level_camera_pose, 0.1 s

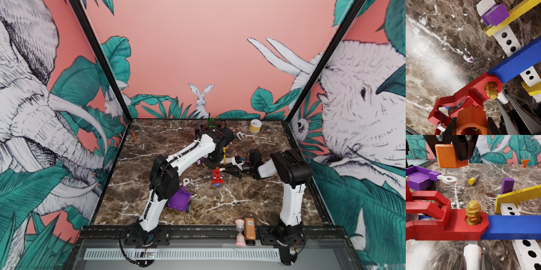R 131 827 431, -99 13 -3, -3 -1 100, 16. L 64 742 406, 2 100 3, 58 -4 82, 26. Camera 880, 1 77 63, 100 -2 0
R533707358401513497497499600016 L516685352502600503558496582026

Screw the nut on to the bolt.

R533707358401513497497499600002 L518686355500600502541498591000
